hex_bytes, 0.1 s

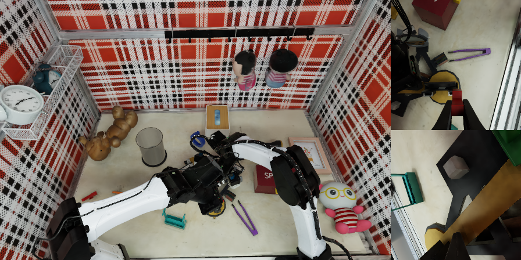R 43 838 403, -46 82 -34, 49 55 68, 0. L 65 723 306, 50 85 18, 33 1 -94, 12. Camera 898, -1 77 64, 100 1 0

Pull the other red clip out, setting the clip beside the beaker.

8308047B37D88337D8B587607D979A8427868AEE5F
